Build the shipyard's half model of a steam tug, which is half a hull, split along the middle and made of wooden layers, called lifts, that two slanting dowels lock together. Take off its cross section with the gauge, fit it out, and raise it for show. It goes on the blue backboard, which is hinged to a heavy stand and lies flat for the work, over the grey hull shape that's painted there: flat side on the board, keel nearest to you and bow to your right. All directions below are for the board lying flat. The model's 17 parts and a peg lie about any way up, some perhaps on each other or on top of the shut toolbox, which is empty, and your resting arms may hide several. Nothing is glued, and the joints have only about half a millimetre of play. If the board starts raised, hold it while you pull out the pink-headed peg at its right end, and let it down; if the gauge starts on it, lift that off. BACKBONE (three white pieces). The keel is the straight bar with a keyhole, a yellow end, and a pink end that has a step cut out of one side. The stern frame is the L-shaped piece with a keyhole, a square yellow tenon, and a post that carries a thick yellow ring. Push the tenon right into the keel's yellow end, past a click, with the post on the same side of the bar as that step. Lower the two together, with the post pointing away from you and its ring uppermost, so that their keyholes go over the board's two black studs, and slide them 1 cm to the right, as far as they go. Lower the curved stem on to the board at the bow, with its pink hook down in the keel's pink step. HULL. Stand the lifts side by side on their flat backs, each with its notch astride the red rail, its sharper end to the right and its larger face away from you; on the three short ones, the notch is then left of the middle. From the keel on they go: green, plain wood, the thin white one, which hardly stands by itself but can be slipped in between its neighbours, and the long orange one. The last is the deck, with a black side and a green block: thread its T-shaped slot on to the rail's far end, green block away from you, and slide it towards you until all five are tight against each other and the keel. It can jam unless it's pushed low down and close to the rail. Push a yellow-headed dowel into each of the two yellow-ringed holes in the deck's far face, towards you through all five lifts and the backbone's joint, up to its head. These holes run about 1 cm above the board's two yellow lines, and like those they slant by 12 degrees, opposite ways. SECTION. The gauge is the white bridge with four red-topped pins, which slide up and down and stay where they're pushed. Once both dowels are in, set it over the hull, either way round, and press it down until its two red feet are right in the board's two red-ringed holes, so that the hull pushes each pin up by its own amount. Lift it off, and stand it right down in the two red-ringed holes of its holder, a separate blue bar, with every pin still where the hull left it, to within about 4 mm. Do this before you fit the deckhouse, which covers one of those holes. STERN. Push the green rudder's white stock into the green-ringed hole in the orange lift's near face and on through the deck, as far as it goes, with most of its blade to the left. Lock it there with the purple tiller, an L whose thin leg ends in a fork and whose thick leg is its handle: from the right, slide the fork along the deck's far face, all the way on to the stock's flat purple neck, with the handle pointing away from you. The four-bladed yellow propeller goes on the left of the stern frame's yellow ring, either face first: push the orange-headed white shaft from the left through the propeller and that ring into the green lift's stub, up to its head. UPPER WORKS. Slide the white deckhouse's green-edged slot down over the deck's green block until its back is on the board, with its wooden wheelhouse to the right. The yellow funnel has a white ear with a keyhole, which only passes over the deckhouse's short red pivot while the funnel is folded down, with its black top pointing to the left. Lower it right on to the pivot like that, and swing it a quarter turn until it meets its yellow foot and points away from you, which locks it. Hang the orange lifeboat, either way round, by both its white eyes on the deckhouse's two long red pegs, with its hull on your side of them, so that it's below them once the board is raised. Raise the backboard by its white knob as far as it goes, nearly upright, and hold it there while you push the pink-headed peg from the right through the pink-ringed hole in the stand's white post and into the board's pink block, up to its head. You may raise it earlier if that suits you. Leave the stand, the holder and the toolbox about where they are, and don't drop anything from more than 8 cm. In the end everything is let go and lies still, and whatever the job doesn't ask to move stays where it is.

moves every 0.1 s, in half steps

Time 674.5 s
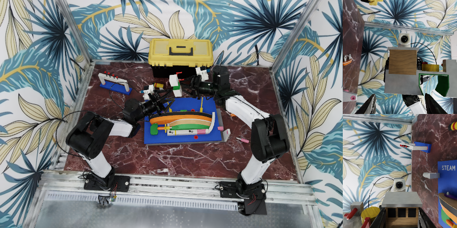C560 R505687391408524532525597498037 L497689379586487550483402505061

R524540504501498450490 L428498473504506536500
R534568504498498434490 L441508480501508548500
R540594501493498420490 L449530481496510556500
R546618495488496411490 L453542485490510559500
